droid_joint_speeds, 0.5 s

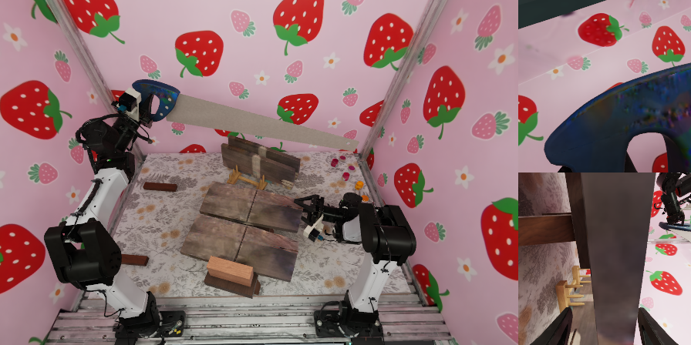R joints -5 111 35 67 -80 -97, 346 -169 143, 26 97 -1, 3 0 100, 64. L joints 8 98 89 41 32 18, 497 295 518, 80 -41 44, -15 -84 -52, 27. Camera -122 -29 871, 66 0 -75, 0 -100 0

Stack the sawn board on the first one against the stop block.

[0.00, 0.00, 0.00, 0.01, -0.01, 0.02, 1.00, 0.00, 0.00, 0.00, 0.00, 0.00, 0.00, 1.00]
